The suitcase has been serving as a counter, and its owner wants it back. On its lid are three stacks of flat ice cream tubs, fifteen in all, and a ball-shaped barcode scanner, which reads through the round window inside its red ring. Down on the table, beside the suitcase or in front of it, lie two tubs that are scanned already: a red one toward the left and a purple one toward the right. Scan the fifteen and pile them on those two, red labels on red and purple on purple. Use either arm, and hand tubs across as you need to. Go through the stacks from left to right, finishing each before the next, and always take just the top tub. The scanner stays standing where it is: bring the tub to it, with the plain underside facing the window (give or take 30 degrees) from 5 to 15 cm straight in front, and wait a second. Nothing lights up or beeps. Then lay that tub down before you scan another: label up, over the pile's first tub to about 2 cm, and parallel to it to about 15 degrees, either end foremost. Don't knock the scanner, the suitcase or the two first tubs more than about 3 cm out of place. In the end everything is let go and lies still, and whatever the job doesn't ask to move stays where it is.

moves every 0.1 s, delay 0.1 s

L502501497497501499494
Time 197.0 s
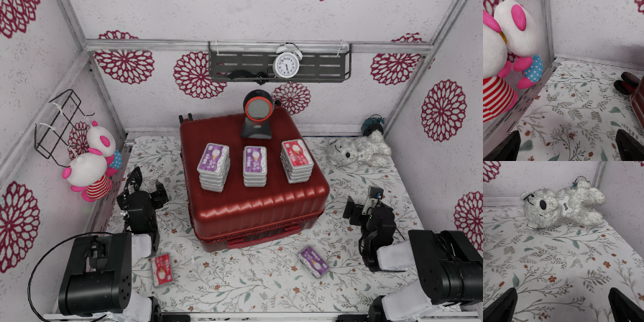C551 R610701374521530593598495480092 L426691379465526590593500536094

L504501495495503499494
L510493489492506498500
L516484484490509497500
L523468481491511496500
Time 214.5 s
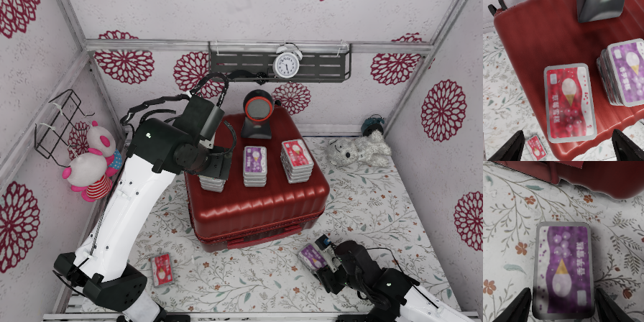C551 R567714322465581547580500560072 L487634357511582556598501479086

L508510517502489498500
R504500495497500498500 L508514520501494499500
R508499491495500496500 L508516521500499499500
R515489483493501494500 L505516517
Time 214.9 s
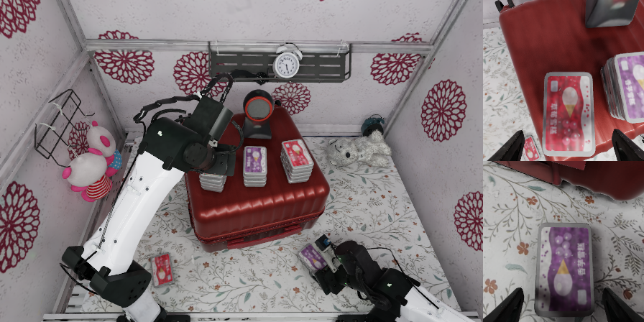C551 R567714322465581546579500561080 L489636361507582557599500488086

R519478478491501493500 L503515513499502500500
R516466480494501496500 L500513509499501501500
R514464482496501497500 L498509507499501501500
R508470490500500500500 L499508505
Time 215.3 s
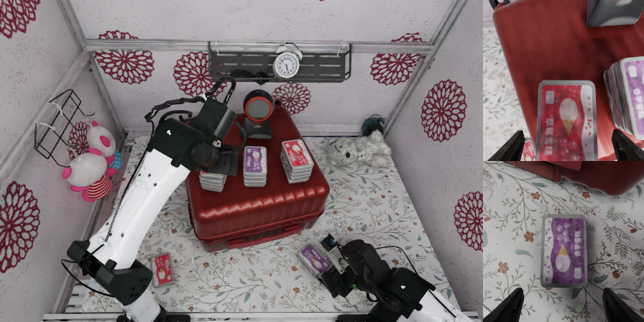C551 R570706318466583544579500561080 L489640363506583556599501488086

R502473498503500502500 L499506504
R500482501503501502500 L499506504
R500488501 L499505503
R501491500 L499505503
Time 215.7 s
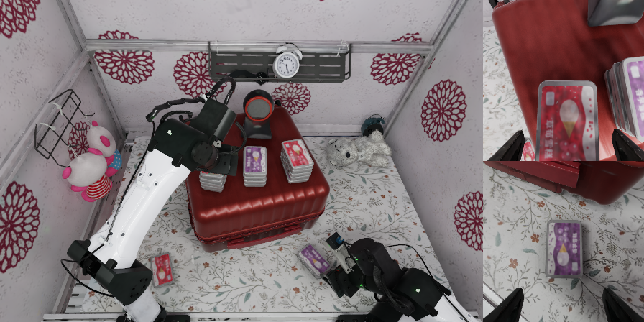C551 R570700317465582546579500561080 L489641364506583556599501488086

R501492500 L499505503
R501492500 L500503503
R501492500 L501501501
R500493500
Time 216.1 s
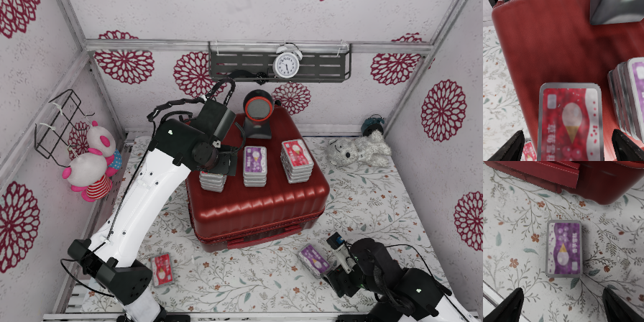C551 R570699317465581546579500561080 L489642364505583555599502488086

R500496500
hold
hold
hold
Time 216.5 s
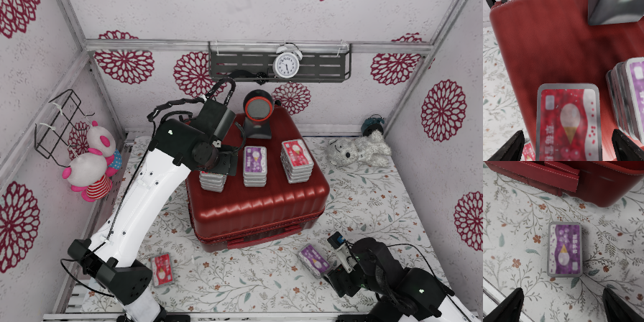C551 R570698317464581546579500561080 L489642364506583555599501487086

hold
hold
hold
L500500500499500500463
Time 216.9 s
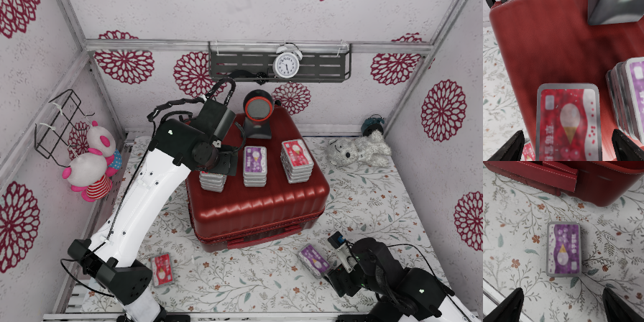C551 R570698317465581547580500560080 L489642364506583555599501487086

L500500500499500500463
L500500500499500500480
L499500500500500500491
L499500500500500500491
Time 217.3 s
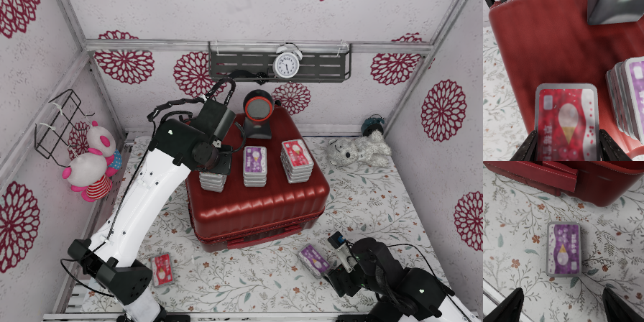C551 R570698317465581547580500560080 L489642364506583555599501487060

L499500500500500500491
L497499496497499501490
L495497493495499502490
L498484497500503504490
L502472501507508506490
L516455516523516508490
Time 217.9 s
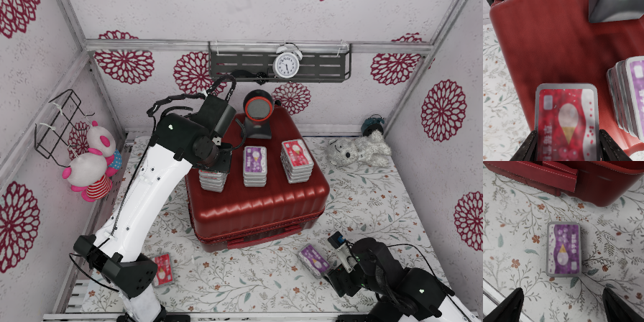C551 R570698317465581547580500560080 L489640364506584553599502486060

L527445530536522511490
L536447534543526514490
L539444532548527515490
L537445525548527515490
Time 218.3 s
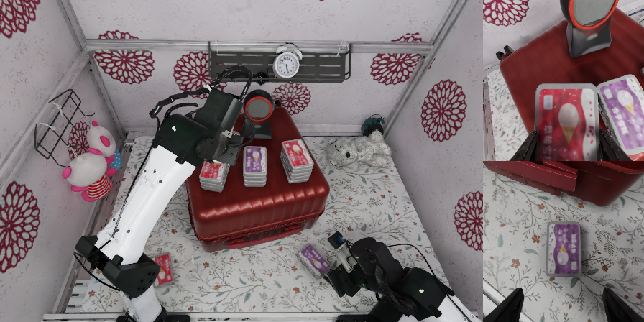C551 R570698317465581547580500560080 L496632372511571570592519466060

L536443520548526513490
L535445516548525512490
L535449512547524513490
L536453508547524512490
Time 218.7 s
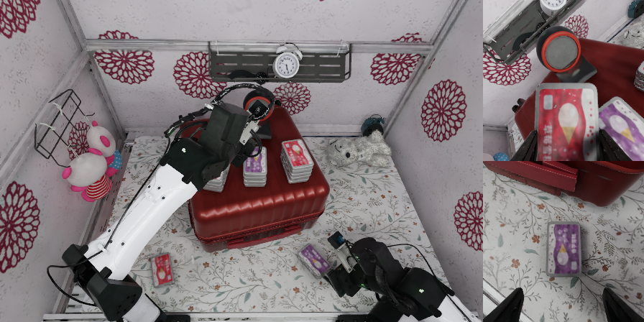C551 R570698317465581547580500560080 L506628377523547585574548453060

L536454504546524511490
L530463500538521508490
L524468498532518506490
L515478495520511502490
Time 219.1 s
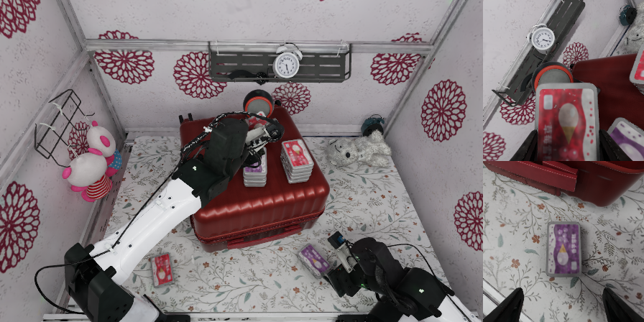C551 R570698317465581547580500560080 L515629381536527589553573457060

L507489493511506500490
L503485491507504497490
L502482491506503496490
L502477491507503495490
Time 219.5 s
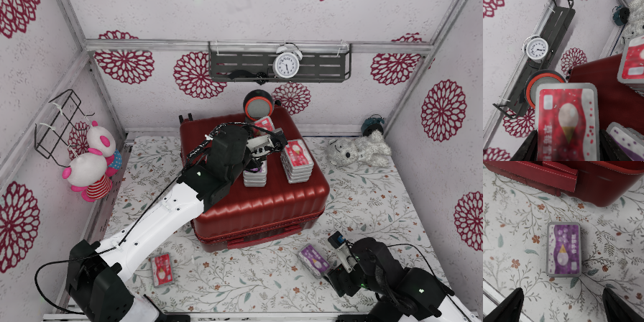C551 R570698317465581547580500560080 L517633382540524588545579458059

L502476491507502494490
L502476491507502494490
L502476491507502494490
L501478493506502494490
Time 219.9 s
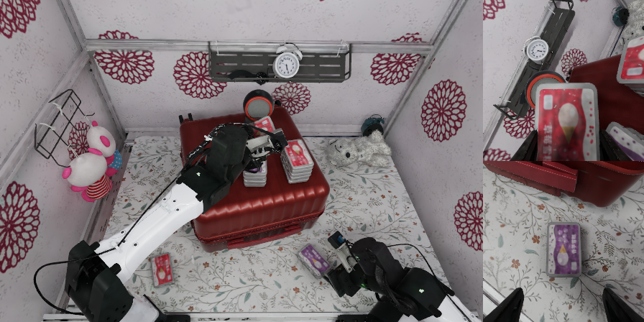C551 R570698317465581547580500560080 L517631381541523588545579459059

L501485496504501496490
L502495498
L503502500
L503505500
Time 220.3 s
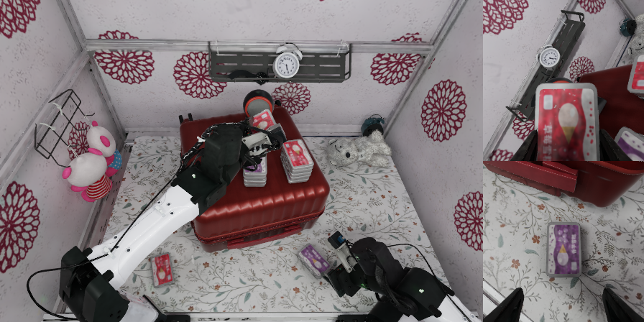C551 R570698317465581547580500560080 L516625380543516589549579463059

L502505500
L501505501
L501504501
L500504501
L500504501
L500504501
L500504501
L500504502
L500504501
L500503501
L500503501
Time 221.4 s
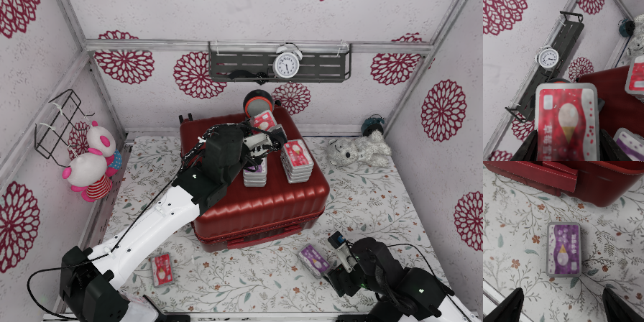C551 R570698317465581547580500560080 L517626380543516589549579462059

L500502501
hold
hold
hold
